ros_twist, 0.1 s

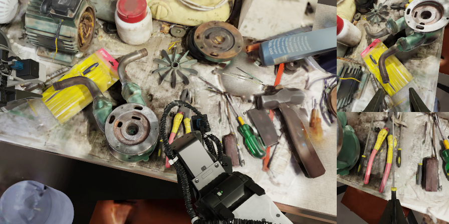R 257 -67 79, 45 14 -88, 34 -94 2, 5. L 322 293 151, 33 -57 -76, -94 -27 -21, 37. Camera 72 -44 806, 37 9 -93, 23 -97 0

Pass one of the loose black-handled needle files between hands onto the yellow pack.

right_twist: {linear: {x: 0.027, y: 0.084, z: 0.049}, angular: {x: -0.01, y: 0.03, z: 0.69}}
right_gripper: {position: 0.000}
left_twist: {linear: {x: -0.023, y: -0.079, z: -0.003}, angular: {x: 0.02, y: -0.35, z: -0.37}}
left_gripper: {position: 0.036}
